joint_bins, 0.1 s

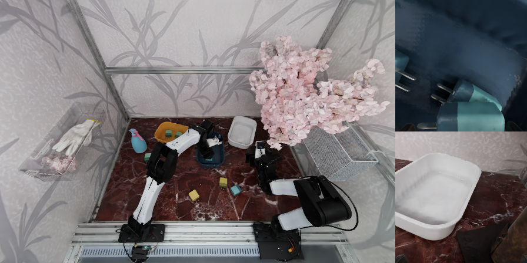R joints 12 86 19 50 17 -7, 378 -278 118, 95 -11 -28, -6 -98 20, 93. L joints -34 133 112 -54 10 31, 407 -5 54, 11 -27 -96, -92 -40 1, 73. Camera -113 56 879, 64 0 -77, 0 -100 0

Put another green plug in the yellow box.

128 128 128 128 128 128 255 128 123 137 115 128 121 200
